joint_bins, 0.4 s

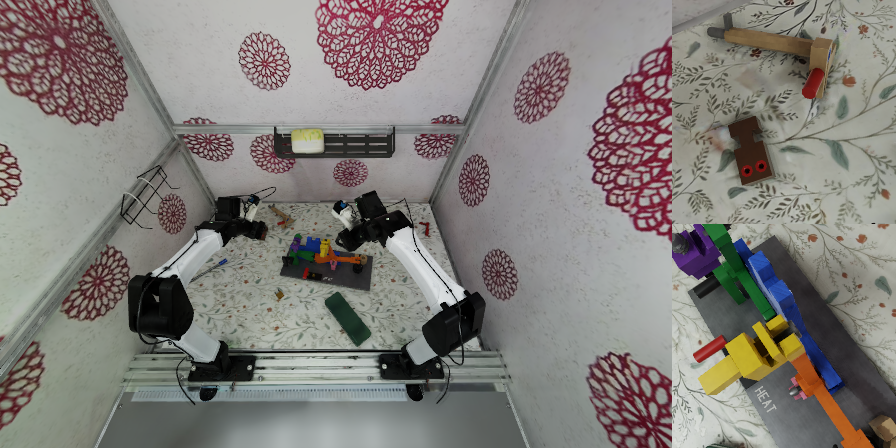R joints 25 89 92 -58 -20 -12, 330 -87 267, 35 52 -78, 71 -69 -13, 37. L joints -5 94 77 -26 3 18, 459 249 192, 69 -13 -71, -36 -92 -17, 67. Camera -118 -61 887, 64 -1 -77, -1 -100 0

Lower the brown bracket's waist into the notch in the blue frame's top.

128 128 128 128 128 128 108 133 170 160 113 125 106 195
